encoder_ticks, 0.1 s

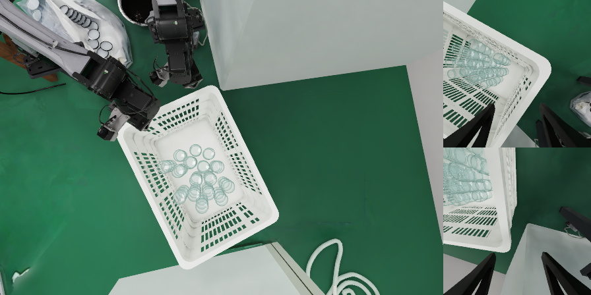R joints 167 77 51 -55 -6 72, -239 -200 399, -15 -9 -98, 98 9 -16, 74. L joints -140 112 91 -62 19 93, -336 19 417, -28 18 -94, 80 59 -12, 74. Camera -518 -143 1110, 1 -11 -99, -34 -93 10
3944,2924,2623,1421,1979,2866,74,450,3320,3080,1339,2270,3111,74

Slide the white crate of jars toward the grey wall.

4026,2969,2618,1532,1965,2956,73,464,3374,3078,1264,2301,3341,73
